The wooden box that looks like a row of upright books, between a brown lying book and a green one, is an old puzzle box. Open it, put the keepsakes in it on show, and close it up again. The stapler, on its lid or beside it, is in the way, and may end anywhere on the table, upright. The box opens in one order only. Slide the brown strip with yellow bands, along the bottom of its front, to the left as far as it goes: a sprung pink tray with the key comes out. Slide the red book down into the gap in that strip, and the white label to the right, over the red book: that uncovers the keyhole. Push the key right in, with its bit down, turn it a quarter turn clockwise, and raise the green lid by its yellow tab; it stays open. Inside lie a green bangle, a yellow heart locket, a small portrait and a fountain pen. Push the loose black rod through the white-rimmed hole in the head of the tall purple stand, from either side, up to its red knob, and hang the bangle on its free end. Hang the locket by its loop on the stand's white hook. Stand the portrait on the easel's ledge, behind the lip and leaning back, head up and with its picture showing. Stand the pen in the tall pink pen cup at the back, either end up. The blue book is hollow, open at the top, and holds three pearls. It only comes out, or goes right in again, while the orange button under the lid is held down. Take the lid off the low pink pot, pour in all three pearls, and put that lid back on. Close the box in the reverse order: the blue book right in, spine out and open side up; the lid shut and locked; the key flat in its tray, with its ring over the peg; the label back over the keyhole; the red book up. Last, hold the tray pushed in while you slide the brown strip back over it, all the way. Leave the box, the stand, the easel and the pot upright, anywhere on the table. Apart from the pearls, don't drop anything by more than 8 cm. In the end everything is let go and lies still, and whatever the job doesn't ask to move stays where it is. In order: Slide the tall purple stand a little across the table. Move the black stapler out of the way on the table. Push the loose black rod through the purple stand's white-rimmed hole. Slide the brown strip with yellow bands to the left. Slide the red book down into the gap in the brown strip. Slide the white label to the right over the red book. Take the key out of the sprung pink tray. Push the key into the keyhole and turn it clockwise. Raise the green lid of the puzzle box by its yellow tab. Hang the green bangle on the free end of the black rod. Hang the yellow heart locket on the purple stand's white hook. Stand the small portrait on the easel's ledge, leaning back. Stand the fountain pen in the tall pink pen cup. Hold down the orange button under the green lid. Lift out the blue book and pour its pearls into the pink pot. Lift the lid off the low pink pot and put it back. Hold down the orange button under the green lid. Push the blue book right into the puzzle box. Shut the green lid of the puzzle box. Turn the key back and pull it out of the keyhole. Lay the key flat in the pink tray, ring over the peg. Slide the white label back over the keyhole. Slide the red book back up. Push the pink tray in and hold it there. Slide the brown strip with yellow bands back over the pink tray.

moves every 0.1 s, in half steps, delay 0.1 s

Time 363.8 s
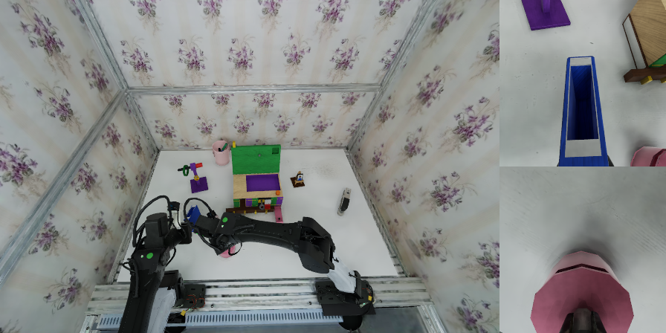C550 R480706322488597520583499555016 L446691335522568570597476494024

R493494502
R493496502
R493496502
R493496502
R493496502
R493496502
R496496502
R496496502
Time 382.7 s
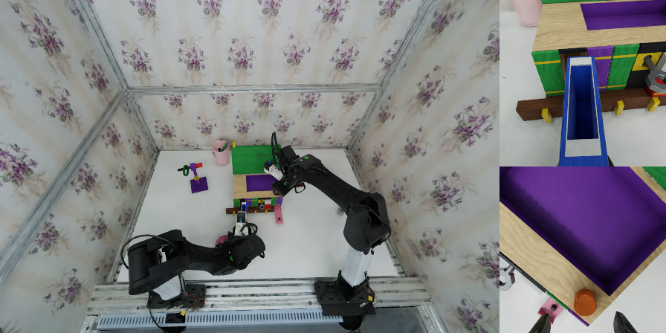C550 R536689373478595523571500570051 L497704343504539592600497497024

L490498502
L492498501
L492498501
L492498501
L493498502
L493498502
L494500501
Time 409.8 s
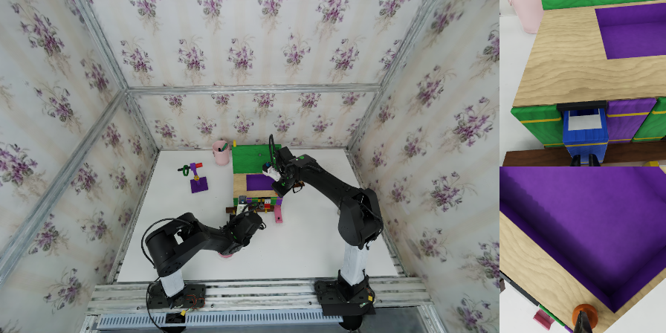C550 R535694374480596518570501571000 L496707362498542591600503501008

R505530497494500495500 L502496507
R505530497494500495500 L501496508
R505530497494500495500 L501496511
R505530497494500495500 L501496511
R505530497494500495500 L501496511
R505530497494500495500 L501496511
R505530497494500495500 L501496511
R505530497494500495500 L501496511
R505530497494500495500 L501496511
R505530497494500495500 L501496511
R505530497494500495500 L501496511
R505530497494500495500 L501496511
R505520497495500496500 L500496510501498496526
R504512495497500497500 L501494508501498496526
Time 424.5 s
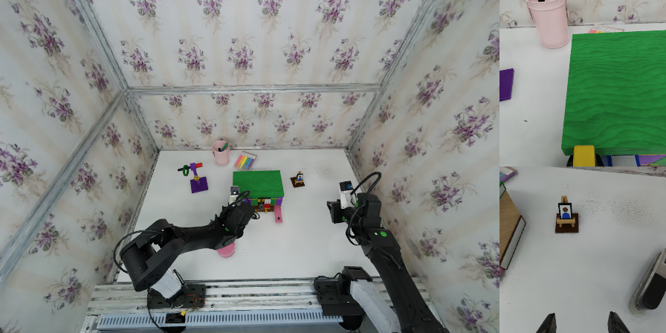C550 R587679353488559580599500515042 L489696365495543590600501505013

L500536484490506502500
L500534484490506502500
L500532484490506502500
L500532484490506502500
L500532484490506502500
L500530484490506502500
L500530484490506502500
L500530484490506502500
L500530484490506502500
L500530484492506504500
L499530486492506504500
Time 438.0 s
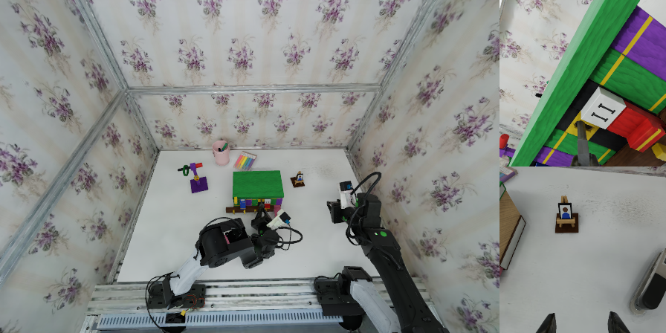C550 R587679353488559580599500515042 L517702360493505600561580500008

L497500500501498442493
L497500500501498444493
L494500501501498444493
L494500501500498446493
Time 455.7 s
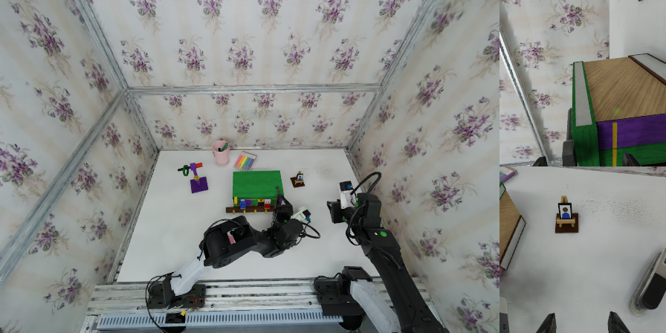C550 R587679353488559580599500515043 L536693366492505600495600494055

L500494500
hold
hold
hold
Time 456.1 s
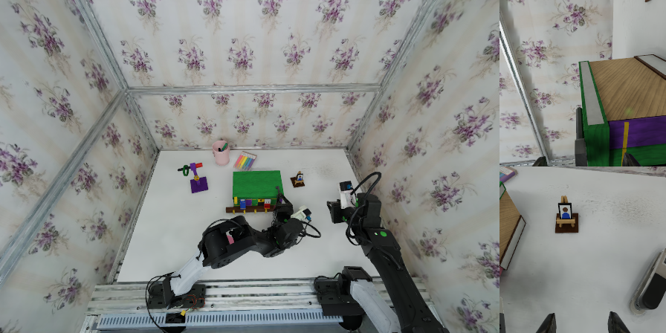C550 R587679353488559580599500515043 L536692366492505600496600495055

L501502493
L500502487
L502500468
L503498451
L493494451498498493500
L484492456494496488500
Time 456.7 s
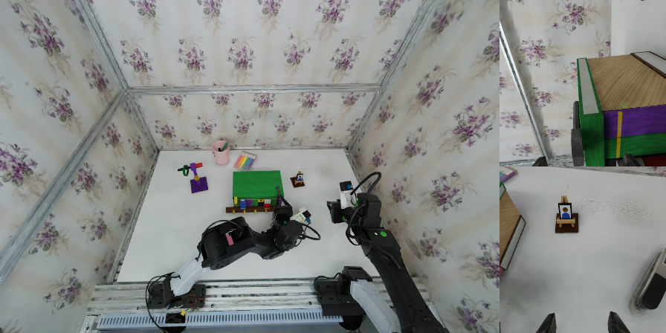C550 R587679353488559580599500515043 L536692362493505600497600494055

L471494469491494485500
L466498475490494484500
L461506481488494483500
L457514486487494484500
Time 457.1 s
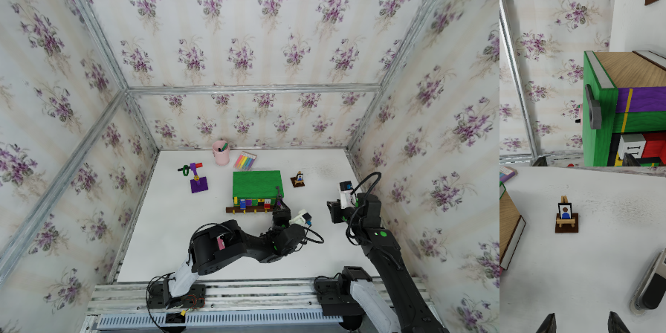C550 R587679353488559580599500515043 L532688358493510599509599491055

L458516489485496483500
L459516490485496483500
L445514492480496476500
L433510494477496468500
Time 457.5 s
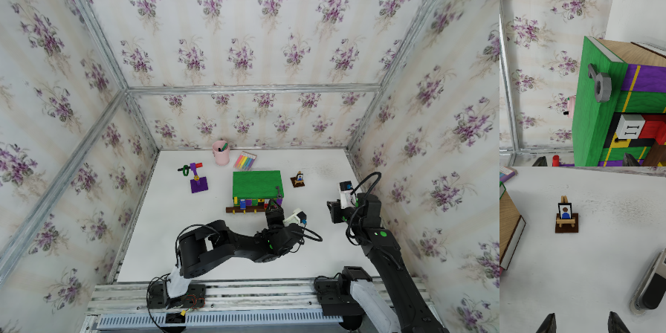C550 R587679353488559580599500515043 L525687356493518598524596484055

R487500503497500500500 L420510494473496463500
R475500506 L421508493471496459500
R447496511494504501500 L428514491472498462500
R433488516493508499500 L435520488472498465500
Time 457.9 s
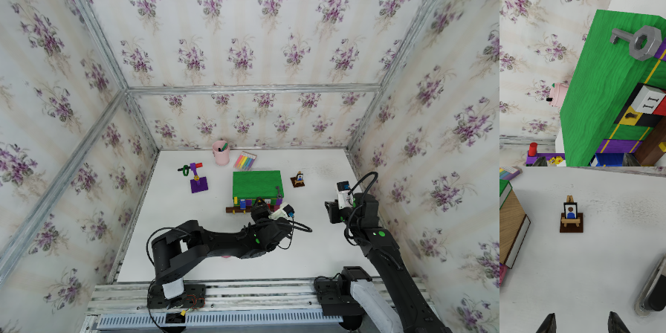C550 R582680353486560579598500518043 L513683356496528596545586477055

R441484519494512501500 L449524490477498474500
R448482520494518501500 L454524491478500477500
R446486518493520499500 L456522490478500477500
R437482518493518499500 L451518491478500477500
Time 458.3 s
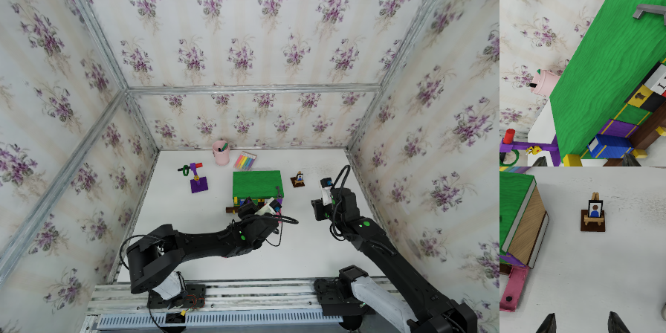C550 R566680356486566574598500519043 L504683355501538592561573469055

R435484520493518499500 L451512491479500475500
R438488519493520499500 L452514489478500477500
R439490518493520499500 L455516489478500477500
R435490517491518498500 L455516489478502477500
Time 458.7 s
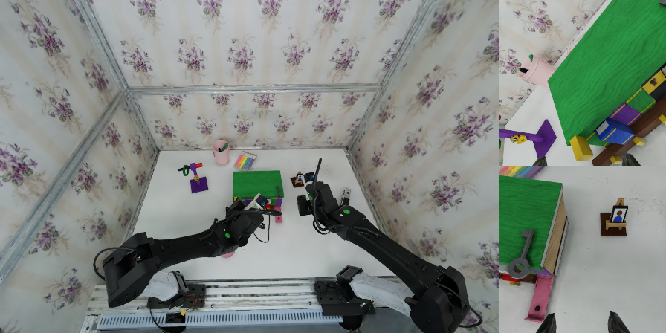C550 R554679359488569572599499516043 L496681354506543590572560466055

R435490517491518498500 L453518488476502476500
R433490516491516498500 L453520488476502478500
R441506519491516498500 L449518487473502473500
R446518523490514497500 L443518485471504469500
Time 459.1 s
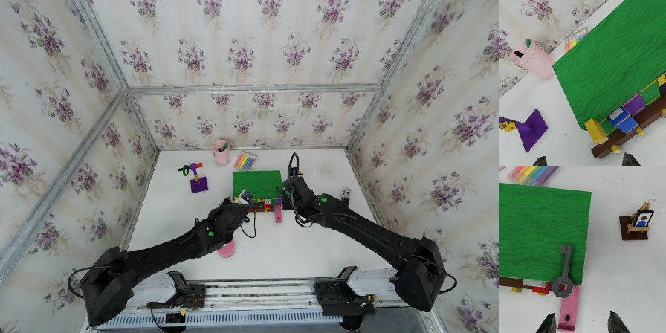C550 R540677362491572569599500513043 L487680354513548587582544464055

R471520517493512497500 L461520484475504477500
R490524515495510496500 L467520484475506477500
R506522512500508497500 L473524483473508476500
R506522515501506498500 L466526485474506479500
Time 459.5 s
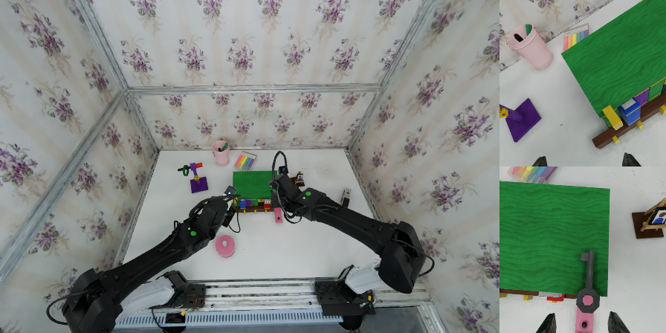C550 R536681364493574567599500510043 L479678354520552583589526462055

R504524514 L470522483478506480500
R507524511501504496500 L483522483480508484500
R509522508499504494500 L485524483480508486500
R511520506499504494500 L489522486480508489500
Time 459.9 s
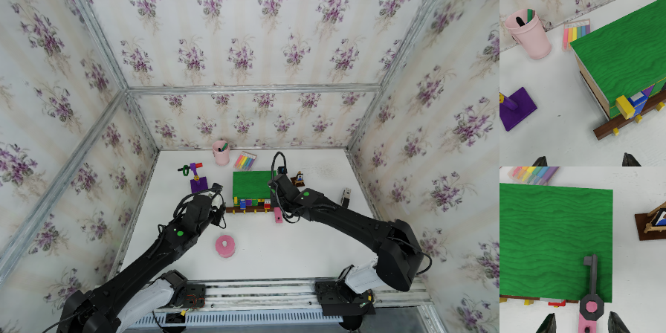C550 R535682366493573567600501510043 L473678353526554580592513462055

R511520506498504496500 L490522487482508491500
R512520504498504496500 L494522488485508493500
R512518504498504493500 L495518491487506494500
R509518502498504493500 L495516491487506494500
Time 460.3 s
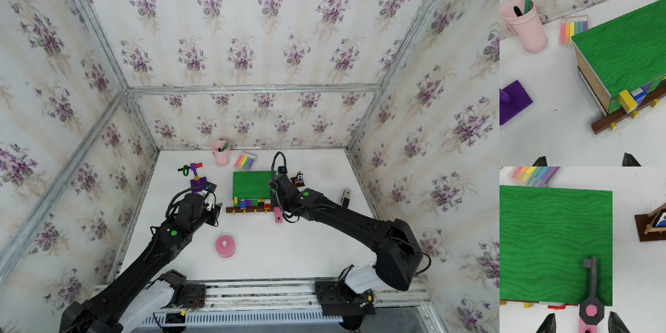C550 R535683366493573568600501509043 L470678352530556577592504461055

R509516502498502493500 L491516492487504494500
R510514500499502494500 L495516493490504497500
R510512500 L501514493491506498500
R510512500 L505514494492506501500
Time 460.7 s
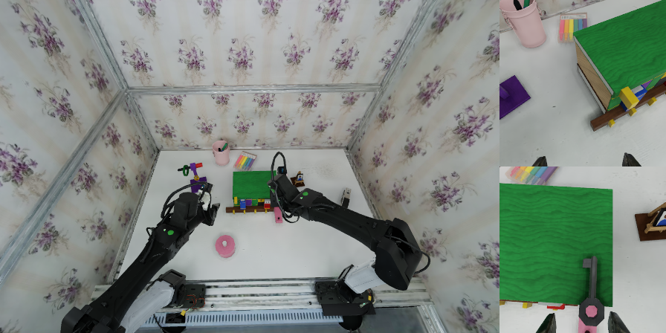C550 R535683366493573567600501509043 L469678352532556576592500461055

R510512500498504496500 L504516495493504502500
R510512500498504496500 L502516494492504504500
R510510500 L501514496495502503500
R510510500 L503514497495502503500
R510510500 L503514497495502503500
R510510500 L503514497493502505500
R510510500 L503516497493502505500
R508510499 L501514498493502505500
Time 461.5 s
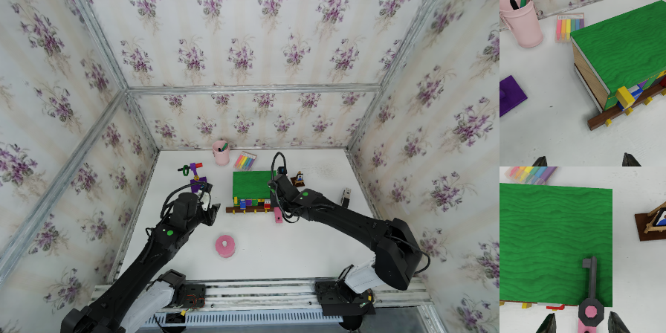C550 R535684366494573568600500509043 L469678352533557576592500460055

R506510499 L500514497493502505500
R506508499 L501514498493502505500
R506508499 L501514498495504503500
R504508498 L501514498495504503500
R504508498 L503514497495504503500
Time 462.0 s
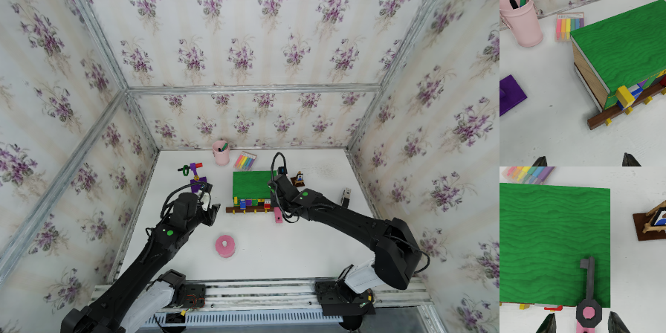C550 R535684366494573568600500508043 L469678351533557575592499460055

R504508498 L501514498493502505500
R504508498 L501514498495502506500
R504508498 L501514498495502506500
R504506498 L501514498495502506500
R504504498 L501514498496502505500
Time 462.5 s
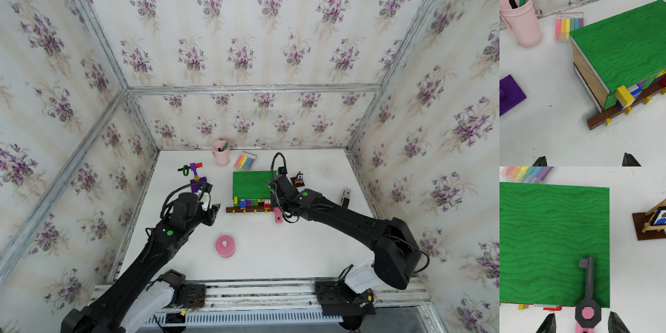C550 R536684366495574567600500508043 L469678351533557575592499460055

R504502498 L501514498495502503500
L501514498495502503500
L501514498495502503500
L501514498496502505500
R503504500 L501514498495502506460
R502504501 L501514498495502506460
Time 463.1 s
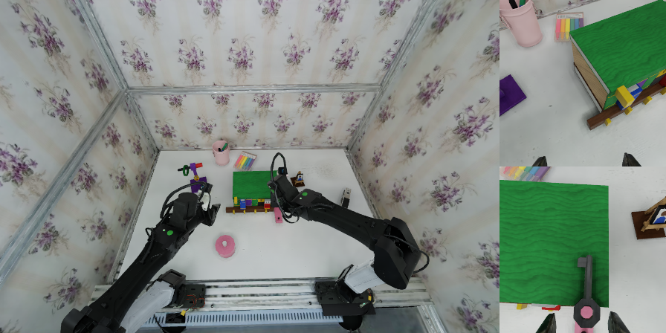C550 R536685366495574567600499508043 L469678351533557575592499460037

R502510504 L500512500495502503463
R501512508500502500500 L500512500495502503483
R500516513 L501512498495502503500
R497514516502504501500 L501512498496502505500
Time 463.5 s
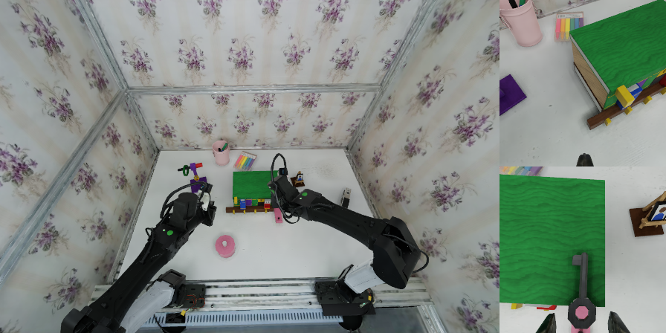C550 R537687367497575566600498507043 L469678351533557575592499460000

R496508515 L501512498496502505500
R494506513 L501512498496502505500
R496506515505502504500 L501512498496502505500
R496506512505502504500 L500512500496502505500
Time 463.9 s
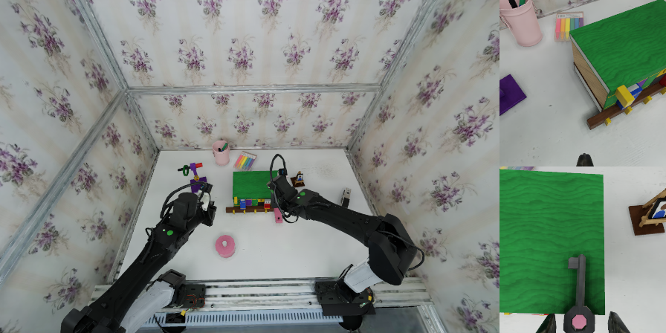C550 R538689368498575566600498505043 L469678351533557575592499460000

R496504512 L500512500495502503500
R494500511 L500510500
R494498511 L501508498
R494496508 L501504498
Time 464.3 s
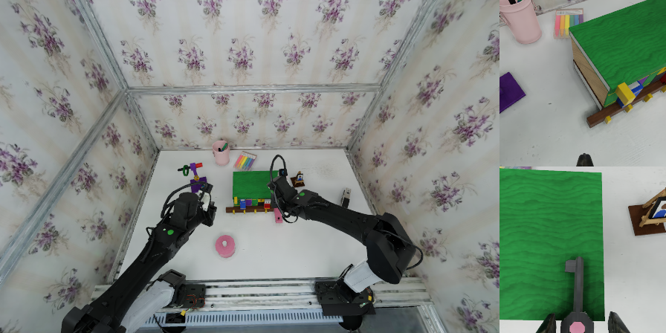C550 R538690369499575566600498505043 L469679351533558574592499460000

R494496508 L501504498
R495496506 L500504500
R495496506
R493496505
R493496505
R493496505
R493496505
R493496505
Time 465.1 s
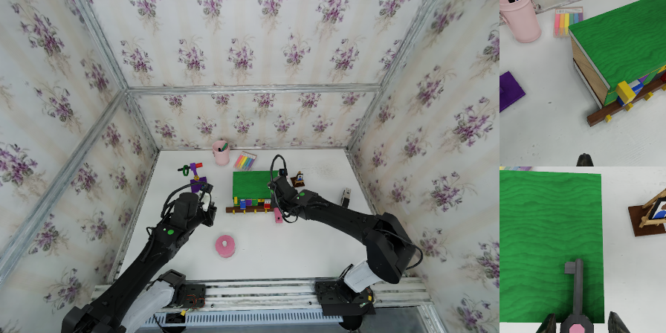C550 R538690369499575566600498504043 L469680351533559574591500460000

R493496505
R495498503
R497498503
hold
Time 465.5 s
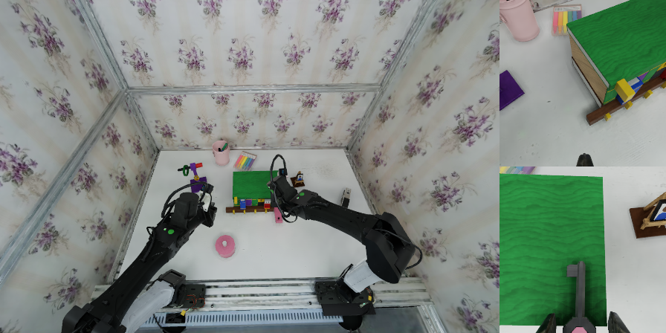C550 R537690369498574567600499504043 L469680351533559573591500459000

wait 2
L502496501
hold
L502496501
L502496501
L502496501
L502496501
L502496501
L502496501
L502496501
R500500500500502500460
R500500500500502500460
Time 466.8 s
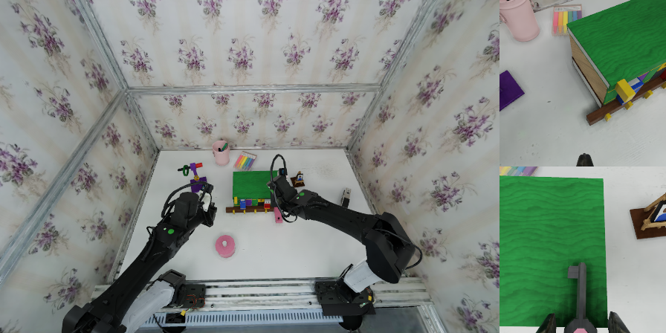C550 R537690370498574567600499504023 L469680351533559573591500459000

R500500500500502500477
R500498500500500500477
R498498499500500500477
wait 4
R500494500
R500488500
R501478483
R501468467
R504470441
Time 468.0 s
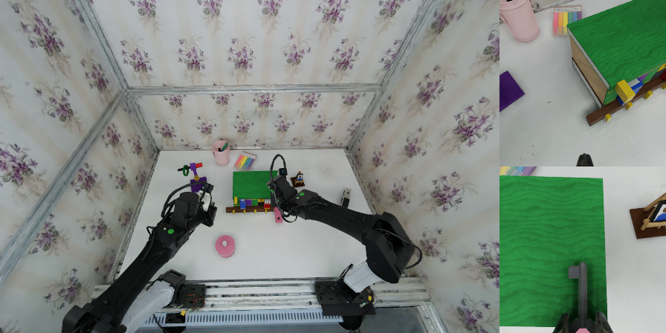C550 R537690367499575566600498504023 L469680351533559573591500459000

R504472418
R509480425
R516504426503502503490
R519522425505504504490
